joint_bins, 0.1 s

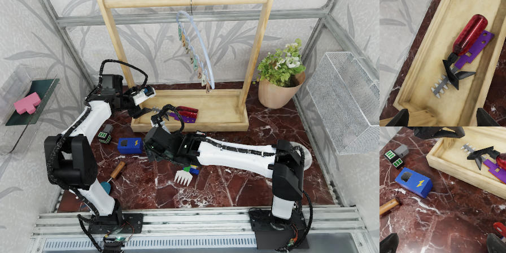R joints 69 104 88 -33 25 33, 242 123 197, 61 40 -68, 47 -88 -9, 92. L joints -2 98 78 -29 31 62, 448 200 188, 54 -53 -65, -84 -36 -40, 70. Camera -145 2 867, 56 1 -83, -2 -100 -3

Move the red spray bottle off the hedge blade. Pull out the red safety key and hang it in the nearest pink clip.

130 129 133 120 132 137 253 124 134 137 123 126 132 194
